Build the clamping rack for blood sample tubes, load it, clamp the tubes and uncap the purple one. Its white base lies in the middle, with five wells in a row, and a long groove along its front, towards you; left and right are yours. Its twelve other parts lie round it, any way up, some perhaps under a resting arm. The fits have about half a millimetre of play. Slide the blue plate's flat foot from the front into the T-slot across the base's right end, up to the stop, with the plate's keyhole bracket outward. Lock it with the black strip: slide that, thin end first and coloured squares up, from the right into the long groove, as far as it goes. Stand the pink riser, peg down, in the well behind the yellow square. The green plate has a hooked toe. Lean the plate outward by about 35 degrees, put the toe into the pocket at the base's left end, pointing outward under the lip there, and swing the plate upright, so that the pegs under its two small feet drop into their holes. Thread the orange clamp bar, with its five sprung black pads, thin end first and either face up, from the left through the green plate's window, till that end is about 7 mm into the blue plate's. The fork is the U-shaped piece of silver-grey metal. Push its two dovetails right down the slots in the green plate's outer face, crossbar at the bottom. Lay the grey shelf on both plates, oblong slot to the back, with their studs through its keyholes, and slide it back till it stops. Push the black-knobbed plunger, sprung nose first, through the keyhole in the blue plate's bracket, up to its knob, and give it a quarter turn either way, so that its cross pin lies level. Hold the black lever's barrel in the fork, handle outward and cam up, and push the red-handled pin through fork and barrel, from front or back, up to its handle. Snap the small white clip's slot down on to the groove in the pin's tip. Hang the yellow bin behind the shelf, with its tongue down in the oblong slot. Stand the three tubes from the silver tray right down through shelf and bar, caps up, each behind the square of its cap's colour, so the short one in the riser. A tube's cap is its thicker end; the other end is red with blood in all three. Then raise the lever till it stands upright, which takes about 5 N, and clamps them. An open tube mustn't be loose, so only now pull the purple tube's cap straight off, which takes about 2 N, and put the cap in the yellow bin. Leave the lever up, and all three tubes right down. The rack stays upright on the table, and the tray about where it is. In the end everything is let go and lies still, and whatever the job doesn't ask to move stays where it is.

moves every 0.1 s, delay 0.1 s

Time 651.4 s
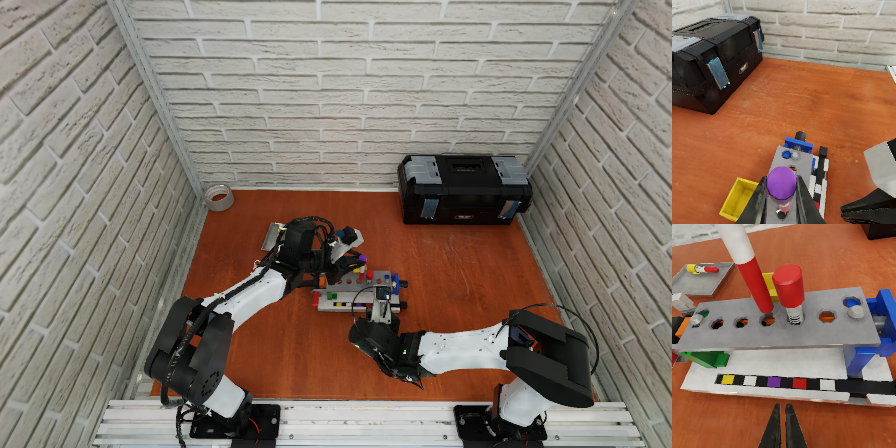C552 R522708344485552584598517507003 L517678363590535526528500404019

R501509494509502505500
R502509494507501503500
R503509493506501501500
R504511493505501500500
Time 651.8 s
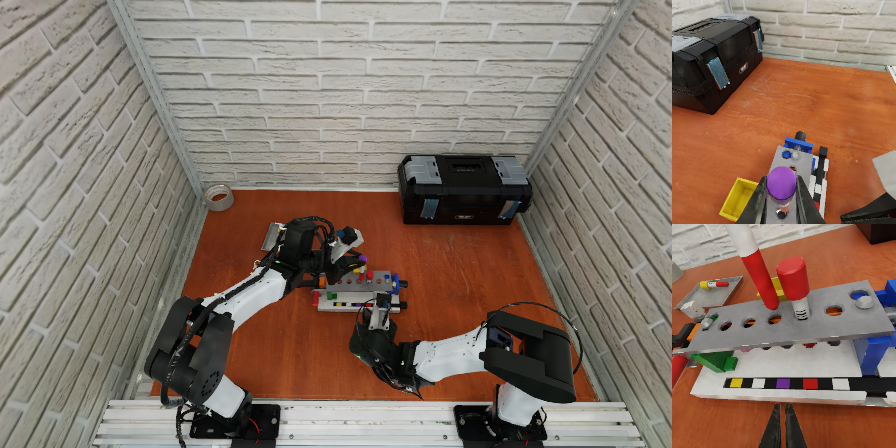C552 R520709343482543588597524507003 L517678363590535526528500404019

R505513492505500499500
R507512493503500498500
R509509493502500497500
R508506494501500497500
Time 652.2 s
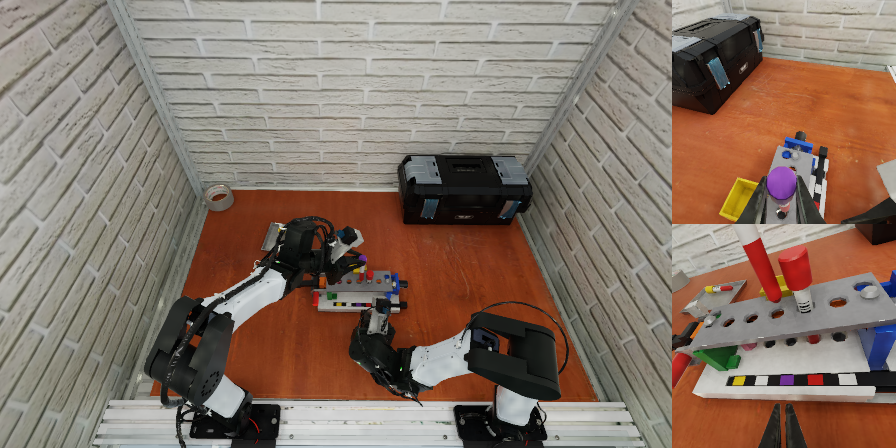C552 R519711342482539590596527508003 L517678363590535526528500404019

R509507494501500496500
R509508493500499495500
R510509493500499494500
R510510493499499494500
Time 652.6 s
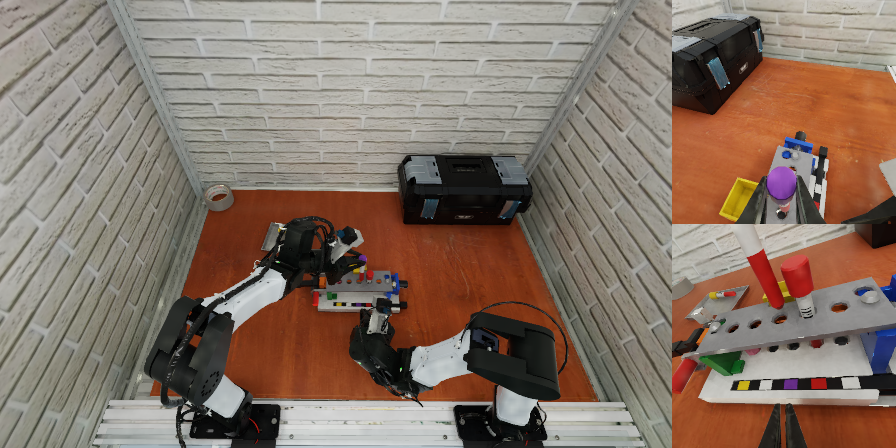C552 R519710343481537591595529508003 L517678363590535526528500404019

R510510493499499494500
R510510493499499494500
R510510493499499494500
R510510493499499494500
R510510493499499494500
R510510493499499494500
R508508494499499495500
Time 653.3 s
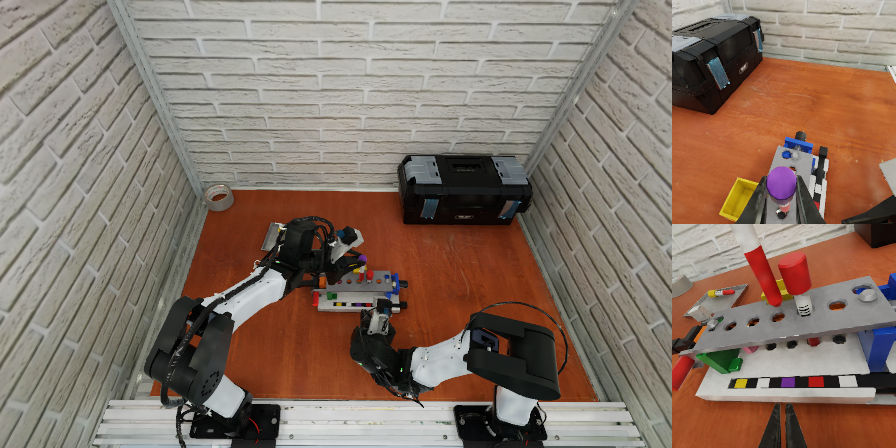C552 R520711342481538591596527508003 L517678363590535526528500404019

R505505496500500496500
R503502498
R502501499
R502502500
